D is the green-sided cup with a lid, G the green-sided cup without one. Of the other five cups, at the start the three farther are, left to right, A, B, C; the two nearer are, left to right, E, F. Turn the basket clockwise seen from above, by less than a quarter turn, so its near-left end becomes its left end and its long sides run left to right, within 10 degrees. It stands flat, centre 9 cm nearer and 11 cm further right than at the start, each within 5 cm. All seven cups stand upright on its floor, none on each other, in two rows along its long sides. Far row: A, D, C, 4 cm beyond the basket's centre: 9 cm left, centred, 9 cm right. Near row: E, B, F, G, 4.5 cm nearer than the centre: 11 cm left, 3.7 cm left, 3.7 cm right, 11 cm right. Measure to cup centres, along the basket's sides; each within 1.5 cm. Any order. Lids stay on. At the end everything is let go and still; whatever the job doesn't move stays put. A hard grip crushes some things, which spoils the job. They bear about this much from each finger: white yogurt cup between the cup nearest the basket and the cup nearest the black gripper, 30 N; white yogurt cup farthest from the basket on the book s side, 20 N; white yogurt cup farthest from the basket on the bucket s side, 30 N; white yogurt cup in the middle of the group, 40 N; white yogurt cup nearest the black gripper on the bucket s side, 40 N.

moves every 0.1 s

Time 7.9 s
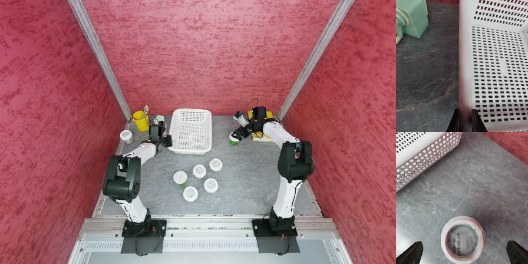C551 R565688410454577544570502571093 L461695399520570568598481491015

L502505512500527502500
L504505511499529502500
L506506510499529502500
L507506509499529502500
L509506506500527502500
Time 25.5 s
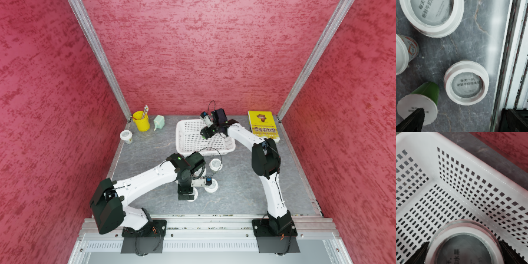C551 R516693415452574548570500571072 L493689319510599499501499400093

R499493502 L509493498500501494500
R499493501 L509493498500501493500
R499493501 L509493498500501493500
R496491505502500502500 L511502496500501494500
R494489508503499502500 L512511494500501494500
R491495511503499502500 L512521493499501494500
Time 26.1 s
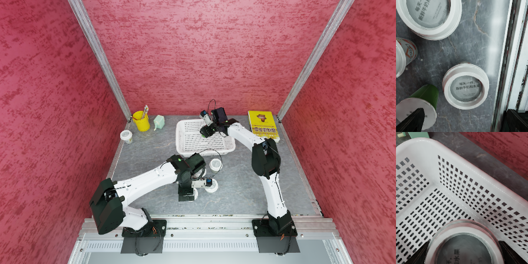C551 R515691416451572549570499571072 L494690319511599500499500400093

R491508510 L512525494499500494500
R493527505497499499500 L513523498500499494500
R496538501494499497500 L515522500500499493500
R497535499494499497500 L514519501500499494500
R497526498495499498500 L513516501500499494500
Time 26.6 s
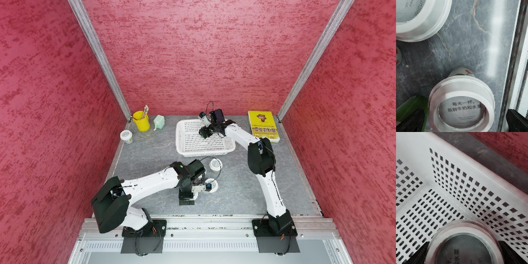C551 R513698419452573548570499571072 L494701317511599499499500400093

R497515497497499499500 L512510500500499494495
R497509498 L511506500499499495495
R497506498498499499514 L510503499499499495494
R498506498498499499510 L509501498499499496494
R498507498498499499505 L508500497499499496494
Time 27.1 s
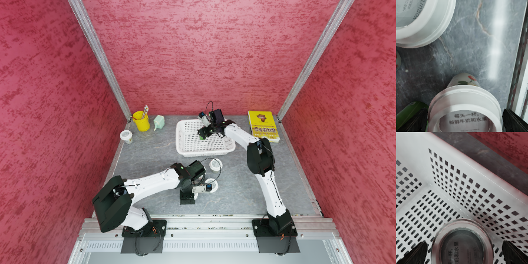C551 R513697420452573549570499571083 L495704318513599501499501400084

R500513495496499499500 L508500497498500496494
R500515494496499498500 L507500497498500496494
R500515494496499498500 L507500497498500496494
R500515494496499498500 L507500497498500497494
R500515494496499498500 L507500497498500497494
